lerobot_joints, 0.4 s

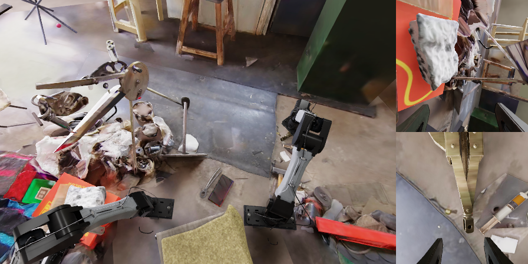R joints -19 145 100 -26 8 33, 499 -446 125, 28 -23 -93, -79 -61 -8, 50. L joints 132 129 80 -88 47 54, -78 527 260, 88 13 -47, 46 8 88, 79. Camera -165 49 1137, 51 2 -86, 8 -100 2
{"right_j1.pos": -18.6, "right_j2.pos": 144.6, "right_j3.pos": 100.5, "right_j4.pos": -26.0, "right_j5.pos": 7.6, "right_j6.pos": 32.9, "right_grip.pos": 54, "left_j1.pos": 131.8, "left_j2.pos": 128.8, "left_j3.pos": 80.2, "left_j4.pos": -87.8, "left_j5.pos": 47.4, "left_j6.pos": 54.0, "left_grip.pos": 86}

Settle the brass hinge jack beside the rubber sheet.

{"right_j1.pos": -18.6, "right_j2.pos": 144.6, "right_j3.pos": 100.3, "right_j4.pos": -26.0, "right_j5.pos": 7.6, "right_j6.pos": 32.9, "right_grip.pos": 54, "left_j1.pos": 131.8, "left_j2.pos": 128.8, "left_j3.pos": 80.2, "left_j4.pos": -87.8, "left_j5.pos": 47.4, "left_j6.pos": 54.0, "left_grip.pos": 87}
